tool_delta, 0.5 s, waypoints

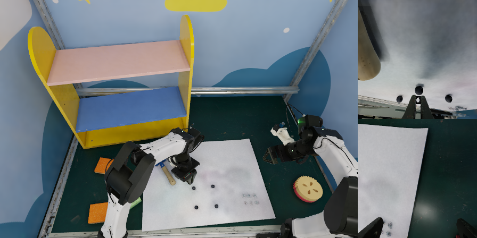R 406 757 430, -26 93 26, 94 18 29, 92. L 59 834 356, 25 93 -29, 75 0 66, 7. Camera 875, 1 77 64, 100 -2 0

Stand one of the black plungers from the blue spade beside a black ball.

R500500500500500500501 L499499503501499500497
